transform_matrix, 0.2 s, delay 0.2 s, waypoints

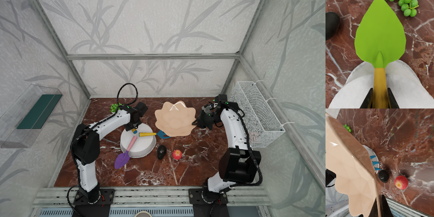R 318 -238 223, 23 62 -75, -26 -70 -66, 4. L 383 147 113, 36 31 -88, 59 -81 -4, 20. Camera -126 -63 886, 64 0 -76, 0 -100 0
right matrix: 0.938 -0.263 0.227 0.318 -0.348 -0.699 0.625 -0.238 -0.006 -0.665 -0.747 0.223; gripper: 0.004
left matrix: 0.725 0.587 0.361 0.383 0.500 -0.809 0.310 0.147 0.474 -0.045 -0.880 0.113; gripper: 0.020

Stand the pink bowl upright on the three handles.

right matrix: 0.940 -0.263 0.218 0.318 -0.342 -0.705 0.621 -0.237 -0.009 -0.658 -0.753 0.224; gripper: 0.000
left matrix: 0.729 0.589 0.348 0.384 0.492 -0.805 0.331 0.147 0.475 -0.070 -0.877 0.104; gripper: 0.008
